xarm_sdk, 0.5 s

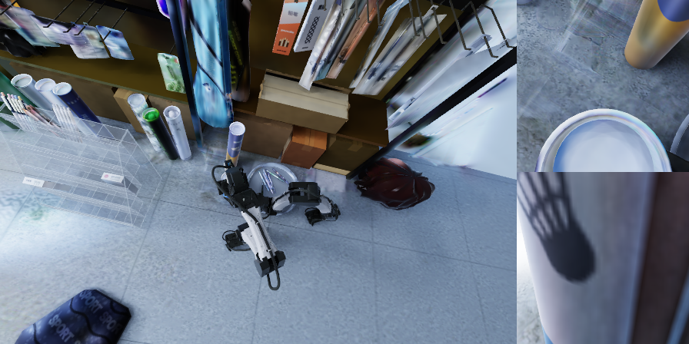R 241 248 89, 71 69 -9, 70 -71 5, 90. L 241 256 244, 64 5 -77, 8 -100 1, 91. Camera -112 366 1193, 35 -24 -91, -29 -95 14
right.set_servo_cartesian([241.3, 248.4, 89.3, 153.0, -84.0, 71.2])
right.set_gripper_position(833)
left.set_servo_cartesian([241.4, 256.4, 243.8, 179.5, -40.0, 4.8])
left.set_gripper_position(841)

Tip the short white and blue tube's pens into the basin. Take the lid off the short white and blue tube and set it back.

right.set_servo_cartesian([252.5, 254.7, 88.6, 151.4, -84.6, 73.2])
right.set_gripper_position(845)
left.set_servo_cartesian([249.1, 257.3, 244.6, 179.6, -41.1, 5.2])
left.set_gripper_position(850)
